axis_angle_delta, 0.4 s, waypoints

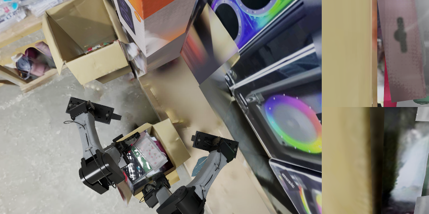R -275 -117 211, -1 3 -100, 71 71 1, 4. L -122 129 215, 17 -15 -98, -67 -74 0, 4. Camera 5 3 1279, 12 -1 -99, 26 -96 4

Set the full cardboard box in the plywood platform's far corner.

right position: -2.8 1.7 5.3; rotation: 0.47 0.81 -0.35 5.0; gripper: 0.0
left position: -1.3 -1.1 3.9; rotation: -0.79 0.38 -0.48 3.5; gripper: 0.0
